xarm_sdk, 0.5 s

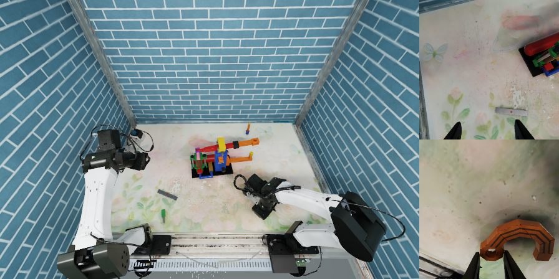R 128 -201 29, -3 -4 -100, 69 -72 1, 23. L 280 322 260, 59 -15 -79, -25 -97 0, 53. Camera -123 35 861, 64 0 -77, 0 -100 -1
right.set_servo_cartesian([127.6, -201.4, 29.1, 179.5, 2.9, 43.6])
right.set_gripper_position(209)
left.set_servo_cartesian([279.7, 321.6, 259.8, -179.9, -37.7, -14.6])
left.set_gripper_position(481)

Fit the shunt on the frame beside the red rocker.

right.set_servo_cartesian([166.4, -167.4, 67.1, 176.0, -8.5, 36.9])
right.set_gripper_position(0)
left.set_servo_cartesian([279.9, 321.8, 259.9, -179.9, -37.7, -14.5])
left.set_gripper_position(488)
